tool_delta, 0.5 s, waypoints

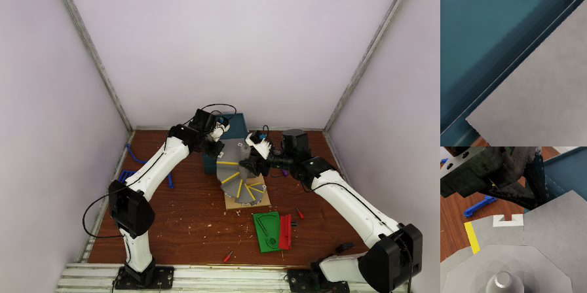R 94 593 446, -80 43 41, 47 1 88, 54. L -11 640 529, 39 79 47, 76 1 -65, 0. Camera 874, 0 77 64, 100 0 0

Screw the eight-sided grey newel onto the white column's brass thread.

R502500497498501499499 L500500500501500500500
